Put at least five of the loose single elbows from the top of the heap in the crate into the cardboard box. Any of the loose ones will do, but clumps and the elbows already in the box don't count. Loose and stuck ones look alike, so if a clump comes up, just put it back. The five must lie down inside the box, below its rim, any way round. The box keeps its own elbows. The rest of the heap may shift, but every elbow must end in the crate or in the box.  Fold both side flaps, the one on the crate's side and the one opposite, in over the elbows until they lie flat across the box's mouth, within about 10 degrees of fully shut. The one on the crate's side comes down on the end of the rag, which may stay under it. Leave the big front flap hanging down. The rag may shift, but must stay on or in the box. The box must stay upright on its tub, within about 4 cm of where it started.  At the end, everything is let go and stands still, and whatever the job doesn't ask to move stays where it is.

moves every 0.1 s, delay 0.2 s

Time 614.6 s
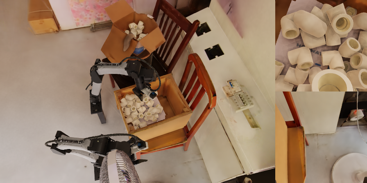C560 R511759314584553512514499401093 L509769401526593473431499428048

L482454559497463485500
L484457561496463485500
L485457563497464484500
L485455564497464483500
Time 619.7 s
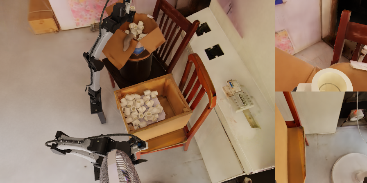C560 R511759314584553512514499401093 L490712533538527588592503460048

L510537505488499504500
L507543501485500506500
L505541498486500506500
L504537497487501505500
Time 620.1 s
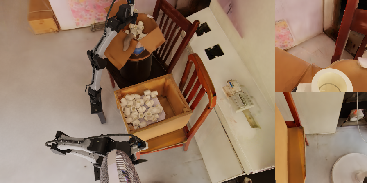C560 R511759314584553512514499401093 L494722538534536587593501463048

L504528497490501504500
L505523497492501503500
L506518498494501503500
L505512498496502502500
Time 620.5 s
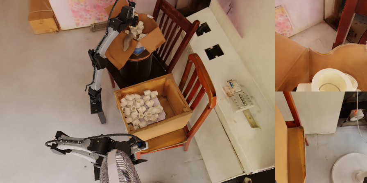C560 R511759314584553512514499401093 L494731538532546583593501463048

L504508498497502501516
L504505497498502501516
L504505497498502501510
L503505498
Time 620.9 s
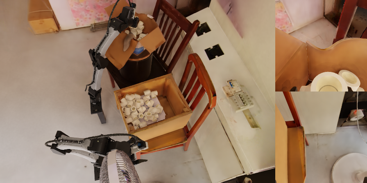C560 R511759314584553512514499401093 L494733538532548582593501463058

L502504499
L502503499
hold
hold
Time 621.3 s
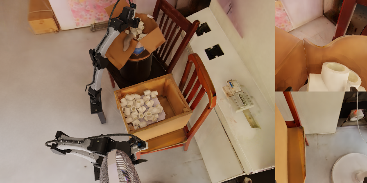C560 R511759314584553512514499401093 L495734538532550581593501462063

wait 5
L500492501503500499500
L500486502505500498500
L499471502511500496500
L499455502516500494500
L496440497520500492500
L492428491523500491500
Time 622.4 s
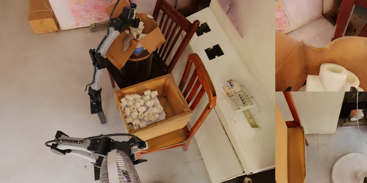C560 R511759314584553512514499401093 L496733538533548581592501462063

L488424476521503492500
L485424463519505493500
L483439441512510497500
L483455425505514500500
